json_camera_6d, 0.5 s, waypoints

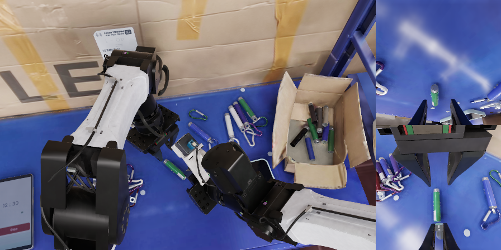R 6 99 733, -53 -12 84, 69 -63 35, 12. L -52 56 773, 23 62 75, 66 -66 34, 32. Camera 748, 0 -48 -88
{"right": {"position": [0.006, 0.099, 0.733], "rotation": [-0.489, -0.765, -0.420, 0.693, -0.633, 0.346], "gripper": 0.012}, "left": {"position": [-0.052, 0.056, 0.773], "rotation": [-0.711, -0.420, 0.563, 0.665, -0.663, 0.344], "gripper": 0.032}}

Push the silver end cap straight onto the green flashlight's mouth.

{"right": {"position": [0.004, 0.106, 0.739], "rotation": [-0.506, -0.757, -0.412, 0.678, -0.645, 0.352], "gripper": 0.008}, "left": {"position": [-0.049, 0.066, 0.774], "rotation": [-0.714, -0.384, 0.586, 0.658, -0.655, 0.373], "gripper": 0.032}}
